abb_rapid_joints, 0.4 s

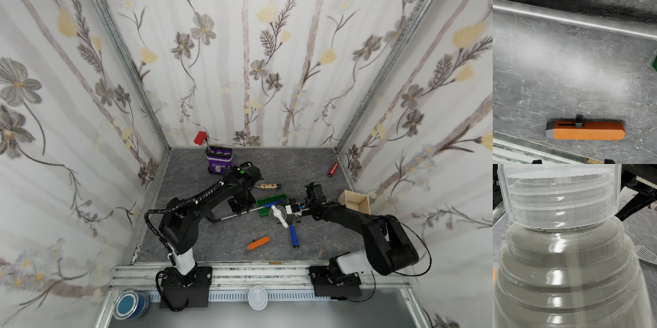R joints 16 83 35 -5 -71 -71, 220 -77 139, -8 96 -26, 94 16 31, 74. L joints -42 102 88 -76 10 -68, 225 75 144, -12 -10 -99, 43 -90 4, 34. Camera -112 73 897, 63 -2 -78, -1 -100 1
T_ROB_R: MoveAbsJ [15.6,83.1,34.7,-4.6,-71.2,-71.2], vmax, fine, tool0;
T_ROB_R: g_MoveTo 73.7;
T_ROB_L: MoveAbsJ [-41.7,102.2,88.1,-76.4,9.7,-67.5], vmax, fine, tool0;
T_ROB_L: g_MoveTo 33.6;

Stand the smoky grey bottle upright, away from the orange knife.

T_ROB_R: MoveAbsJ [12.3,80.9,36.9,-0.4,-73.5,-69.7], vmax, fine, tool0;
T_ROB_R: g_MoveTo 33.2;
T_ROB_L: MoveAbsJ [-49.3,104.1,79.3,-68.5,15.1,-73.0], vmax, fine, tool0;
T_ROB_L: g_MoveTo 34.4;
